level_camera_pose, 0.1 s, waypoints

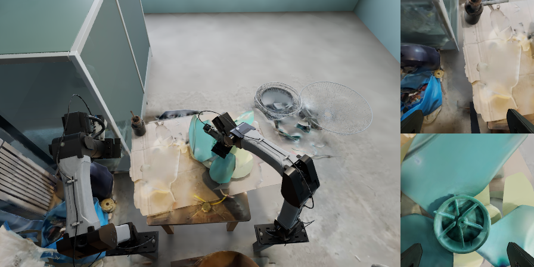R 98 837 521, -10 89 44, 54 -33 78, 92. L -348 682 396, -4 88 47, 100 0 7, 92. Camera 987, -1 83 56, 100 1 0
R525709380490589544554467578092 L413670349496588547600500507092

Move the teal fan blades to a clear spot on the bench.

R523712381491589544553467578092
